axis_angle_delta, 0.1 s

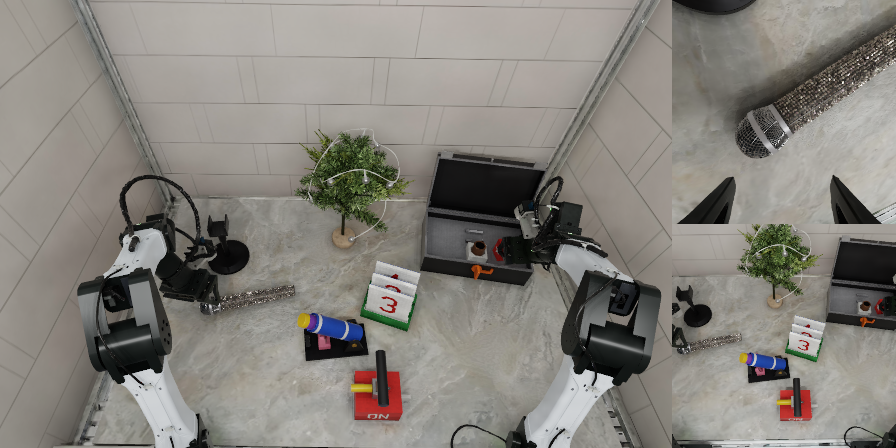R 481 -415 109, 61 6 -79, -10 100 0, 76. L 340 360 86, 4 -27 -96, -26 -93 25, 70. Camera -129 54 922, 65 -1 -76, 0 -100 1

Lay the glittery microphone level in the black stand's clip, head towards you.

right gripper: 7.6
left position: 0.3 0.6 0.6; rotation: -0.10 -0.40 -0.91 25.5; gripper: 7.1
